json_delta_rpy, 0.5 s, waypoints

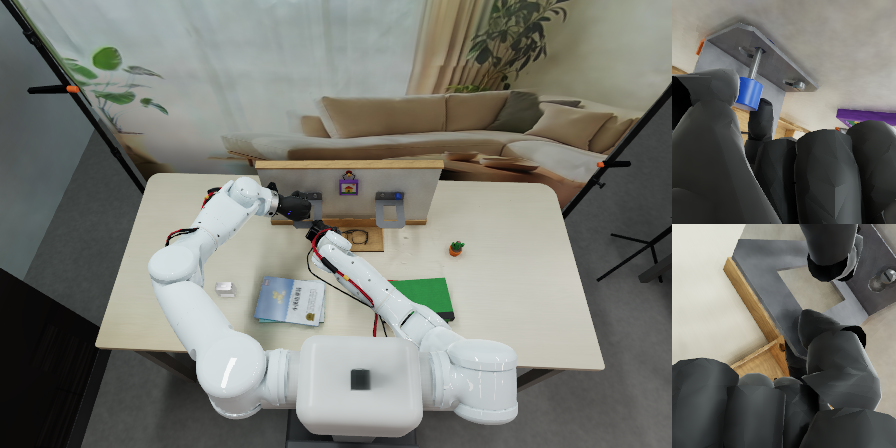R 550 115 159, 95 31 1, -1 -2 100, 1, tips 2 -147 181, 1 -156 181, -20 -127 109, -5 -129 101, 11 -124 92. L 596 174 190, 59 0 -80, 0 -100 0, 15, tips -19 126 187, -23 150 182, -34 122 110, -15 126 104, -3 128 97. Camera -146 24 1277, 52 2 -85, 1 -100 -2

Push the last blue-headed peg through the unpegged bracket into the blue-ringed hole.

{"right": {"grip": 0.00, "thumb": {"thumb_x": -0.6, "thumb_y": -0.4, "thumb_z": 0.1}, "index": {"index_x": -0.1, "index_y": -0.2, "index_z": 0.2}}, "left": {"position": {"x": 15.5, "y": 0.0, "z": 3.8}, "rotation": {"roll": -0.1, "pitch": -0.2, "yaw": 0.1}, "grip": 0.00, "thumb": {"thumb_x": -0.3, "thumb_y": -0.3, "thumb_z": 0.2}, "index": {"index_x": -0.3, "index_y": 0.4, "index_z": 0.3}}}
